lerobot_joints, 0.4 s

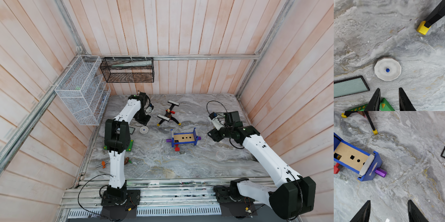R joints 12 68 56 -43 -10 -16, 295 -214 167, 50 29 -82, 51 -86 1, 51. L joints -12 125 110 -72 1 20, 423 208 80, 3 -3 -100, -53 -85 0, 26. Camera -117 59 880, 63 -1 -78, -2 -100 0
{"right_j1.pos": 11.8, "right_j2.pos": 67.7, "right_j3.pos": 55.5, "right_j4.pos": -43.5, "right_j5.pos": -10.2, "right_j6.pos": -16.4, "right_grip.pos": 56, "left_j1.pos": -12.2, "left_j2.pos": 124.7, "left_j3.pos": 109.8, "left_j4.pos": -72.4, "left_j5.pos": 1.2, "left_j6.pos": 19.9, "left_grip.pos": 28}

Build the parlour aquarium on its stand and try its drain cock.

{"right_j1.pos": 8.2, "right_j2.pos": 66.9, "right_j3.pos": 56.7, "right_j4.pos": -44.7, "right_j5.pos": -15.4, "right_j6.pos": -21.6, "right_grip.pos": 57, "left_j1.pos": -12.0, "left_j2.pos": 126.7, "left_j3.pos": 107.9, "left_j4.pos": -71.2, "left_j5.pos": 0.0, "left_j6.pos": 18.5, "left_grip.pos": 27}
